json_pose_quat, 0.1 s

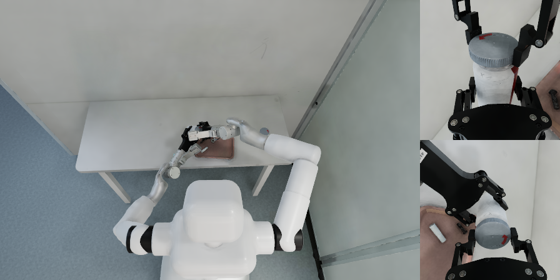R 563 45 158, 48 52 -71, 75 17 64, 50. L 589 85 107, 90 -44 4, -29 -67 -69, 52. Camera -147 31 1257, 51 -3 -86, -1 -100 2
{"right": {"position": [0.563, 0.045, 0.158], "rotation": [0.054, 0.521, 0.763, 0.380], "gripper": 0.050}, "left": {"position": [0.589, 0.085, 0.107], "rotation": [0.110, -0.569, 0.393, -0.714], "gripper": 0.052}}

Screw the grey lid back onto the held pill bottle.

{"right": {"position": [0.566, 0.048, 0.151], "rotation": [0.054, 0.522, 0.763, 0.378], "gripper": 0.010}, "left": {"position": [0.589, 0.084, 0.108], "gripper": 0.012}}
